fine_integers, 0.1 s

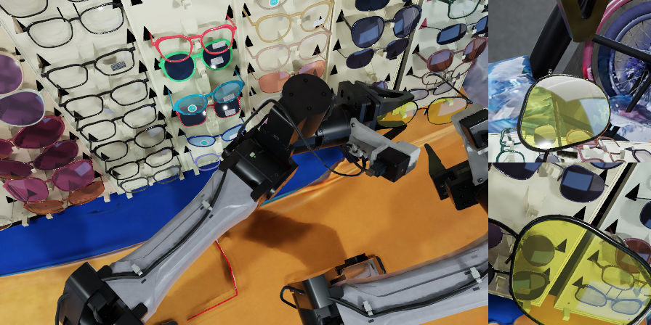R 158 -375 350, 89 -17 -42, 6 -88 47, 77. L 217 -309 356, -4 -100 -7, -49 8 -87, 45. Camera 47 -21 801, 34 -10 -94, -28 -96 0
15777,-37473,34984,23319,4188,14142,7699,21671,-30930,35626,4804,-20023,18431,4511

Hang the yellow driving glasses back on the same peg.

15788,-37473,36031,22894,4172,14297,7798,21484,-31634,34310,4792,-20160,18331,3862
